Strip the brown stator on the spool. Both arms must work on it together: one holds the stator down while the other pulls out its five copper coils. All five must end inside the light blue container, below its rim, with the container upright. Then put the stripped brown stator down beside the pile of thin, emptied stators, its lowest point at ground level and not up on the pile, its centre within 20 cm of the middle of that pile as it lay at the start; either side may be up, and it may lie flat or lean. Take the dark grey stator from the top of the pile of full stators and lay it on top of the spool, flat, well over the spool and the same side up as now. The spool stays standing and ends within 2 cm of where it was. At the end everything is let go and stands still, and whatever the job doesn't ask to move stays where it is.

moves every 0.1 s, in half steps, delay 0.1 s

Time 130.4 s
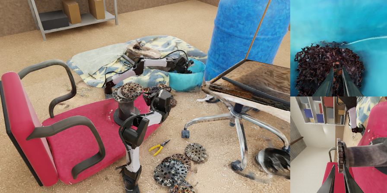C539 R499693504433499574504600504017 L598745630570564532540502408018

L499504516
L500504514
L500504512
L500504510
L500504510
L500504510
L500504510
R500498500500500500517 L500504510500498500514
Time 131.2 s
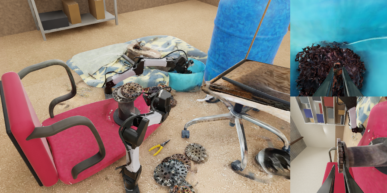C539 R499693504433499574504600504017 L598745631570564532540502408018

R498494500500498500517 L500504510500498500514
R492494501500498500508 L500504510500498500511
R486494502500496500500 L500504510
R486494502 L502504510
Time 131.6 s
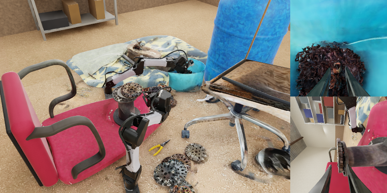C539 R499693504433500574504600504034 L598745631570564532540502408031

R483494505502496500500 L502504510
R481494505502494500500 L501504506
R484494502 L499506504
R484496502 L498506502
